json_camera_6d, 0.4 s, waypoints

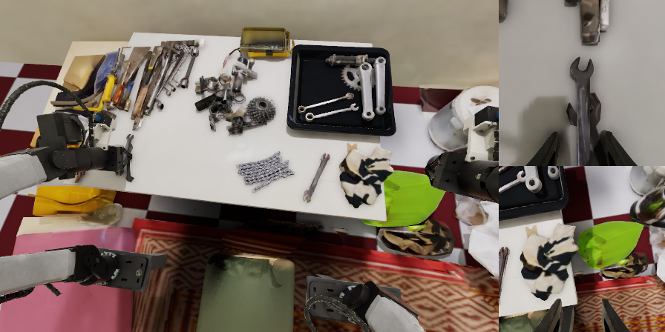R 378 12 450, 17 -8 98, 96 25 -14, 38. L -377 -30 672, 11 -10 99, 99 8 -10, 45. Camera 618, -6 -32 -94
{"right": {"position": [0.378, 0.012, 0.450], "rotation": [0.231, -0.966, -0.118, 0.959, 0.247, -0.143], "gripper": 0.038}, "left": {"position": [-0.377, -0.030, 0.672], "rotation": [0.070, -0.992, -0.110, 0.992, 0.081, -0.098], "gripper": 0.045}}

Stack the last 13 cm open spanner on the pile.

{"right": {"position": [0.374, 0.010, 0.444], "rotation": [0.195, -0.972, -0.129, 0.969, 0.212, -0.131], "gripper": 0.039}, "left": {"position": [-0.377, -0.030, 0.672], "rotation": [0.070, -0.992, -0.110, 0.992, 0.081, -0.098], "gripper": 0.045}}
